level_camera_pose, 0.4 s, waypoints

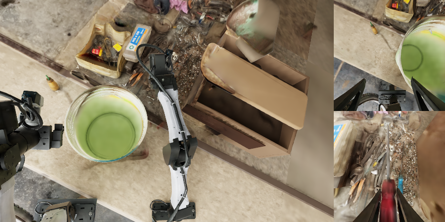R 157 754 464, 29 71 64, 94 -11 -31, 29. L -236 601 134, 2 88 48, 100 -2 -2, 92. Camera 908, 21 92 33, 98 -22 0
R539689366529571564594489469029 L441650283502588548600498498092

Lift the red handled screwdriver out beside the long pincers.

R540712370538571560584500446000
